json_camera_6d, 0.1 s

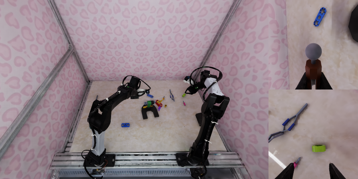R 477 12 991, -28 33 90, 76 -49 42, 56. L 24 30 939, 27 9 96, 5 99 -11, 20. Camera 872, -1 -66 -75
{"right": {"position": [0.477, 0.012, 0.991], "rotation": [-0.581, -0.806, 0.116, 0.763, -0.489, 0.423], "gripper": 0.056}, "left": {"position": [0.024, 0.030, 0.939], "rotation": [0.961, -0.077, -0.267, 0.049, 0.993, -0.110], "gripper": 0.020}}

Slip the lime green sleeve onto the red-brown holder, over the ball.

{"right": {"position": [0.493, 0.034, 1.024], "rotation": [-0.604, -0.796, 0.048, 0.723, -0.522, 0.452], "gripper": 0.056}, "left": {"position": [0.045, 0.000, 0.911], "rotation": [0.922, -0.030, -0.386, 0.070, 0.994, 0.090], "gripper": 0.000}}
